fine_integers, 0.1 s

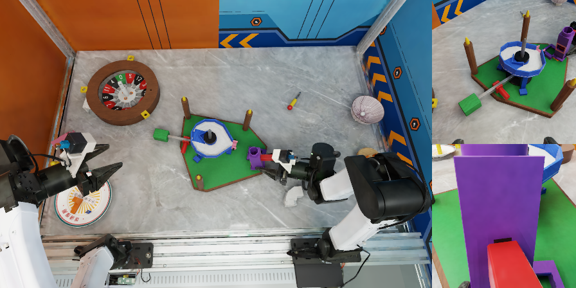R 266 -132 53, 31 92 -23, 95 -31 3, 36. L 225 259 271, 54 -71 -45, -79 -61 2, 54. Camera 33 21 837, 36 -1 -93, -3 -100 0
26646,-13209,5297,-16275,-12170,-13143,3589,22515,25942,27108,20966,-10107,12847,5387

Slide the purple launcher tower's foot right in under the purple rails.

25208,-12471,5407,-15708,-12183,-12635,3084,22513,25934,27083,20963,-10113,12848,5386
